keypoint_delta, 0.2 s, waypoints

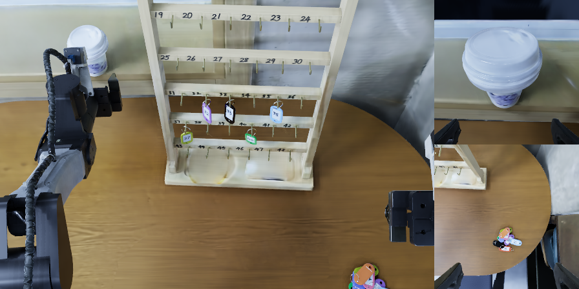R 274 645 275, -1 89 47, 100 1 0, 93. L -272 815 645, -4 34 94, 100 0 5, 93. Camera 947, -1 86 51, 100 2 0

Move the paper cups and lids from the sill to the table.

L502497507497490503498491501
